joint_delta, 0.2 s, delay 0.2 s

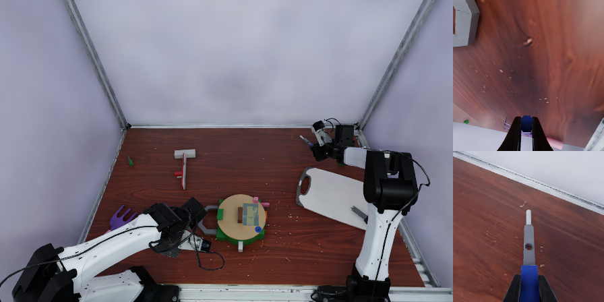R joints -6 122 79 1 -19 -23, 557 -299 66, 72 25 -64, 39 -92 8, 16. L joints -43 62 36 -61 -20 58, 155 239 78, 27 21 -94, -95 21 -23, 13. Camera -155 47 862, 66 2 -75, 1 -100 -2

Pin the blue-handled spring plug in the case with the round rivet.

R491381410401432353484 L479430511546540433487
